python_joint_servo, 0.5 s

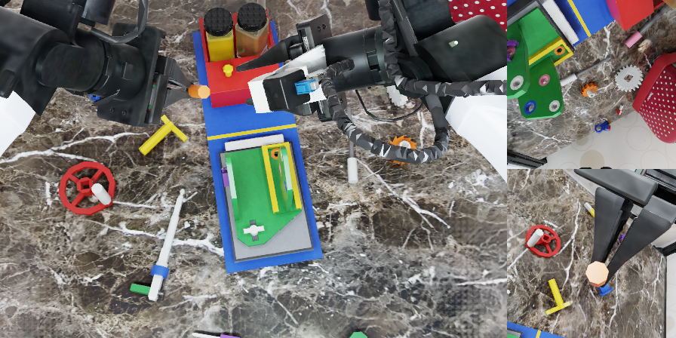R joints 27 95 91 -41 -51 -80, 319 0 290, 4 89 -45, 77 26 58, 35. L joints -24 94 99 -65 22 -101, 329 84 259, 24 -54 -81, 89 -21 41, 7. Camera 1 -2 853, 36 1 -93, 0 -100 -1
right.servo_j([0.469, 1.663, 1.588, -0.723, -0.887, -1.393])
right.gripper.move(0.035)
left.servo_j([-0.422, 1.644, 1.720, -1.135, 0.389, -1.755])
left.gripper.move(0.007)

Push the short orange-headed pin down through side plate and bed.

right.servo_j([0.463, 1.636, 1.585, -0.699, -0.941, -1.394])
left.servo_j([-0.425, 1.632, 1.713, -1.123, 0.392, -1.752])
left.gripper.move(0.000)
